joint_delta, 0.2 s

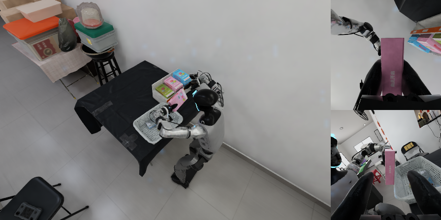R joints -40 -77 -6 13 78 51 85, 259 -170 305, 12 99 8, 87 -7 -49, 56. L joints -126 74 -115 -1 64 -14 63, 257 13 276, -17 -97 -20, 86 -5 -50, 22. Camera -151 657 1172, 38 -50 -78, -79 -61 0

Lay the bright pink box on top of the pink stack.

R495501502506501502503501 L496502503502499502500495
